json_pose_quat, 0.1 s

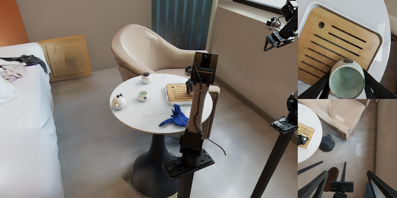R 273 -350 302, 46 0 -89, 2 -100 1, 92. L 412 24 46, 39 4 -92, 8 -100 -1, 66. Camera -483 705 761, 75 -33 -58, -41 -91 -1
{"right": {"position": [0.273, -0.350, 0.302], "rotation": [0.002, 0.972, 0.011, 0.237], "gripper": 0.092}, "left": {"position": [0.412, 0.024, 0.046], "rotation": [0.012, -0.979, -0.040, -0.201], "gripper": 0.066}}

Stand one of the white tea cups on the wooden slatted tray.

{"left": {"position": [0.415, 0.023, 0.048], "rotation": [0.015, -0.977, -0.039, -0.209], "gripper": 0.060}}
